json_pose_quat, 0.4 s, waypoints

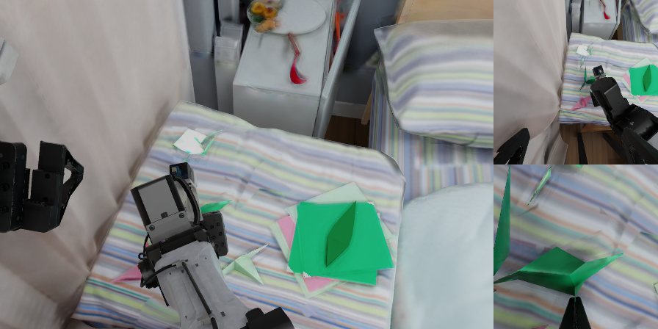R 397 73 36, 58 2 -81, 26 -95 17, 2. L 280 182 375, 63 0 -78, 0 -100 0, 93. Camera 103 -55 701, 55 9 -83, 17 -99 0
{"right": {"position": [0.397, 0.073, 0.036], "rotation": [0.040, 0.941, 0.151, 0.302], "gripper": 0.002}, "left": {"position": [0.280, 0.182, 0.375], "rotation": [0.002, 0.942, -0.002, 0.335], "gripper": 0.093}}

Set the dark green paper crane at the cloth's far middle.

{"right": {"position": [0.429, 0.043, 0.058], "rotation": [0.041, 0.941, 0.151, 0.300], "gripper": 0.000}, "left": {"gripper": 0.095}}
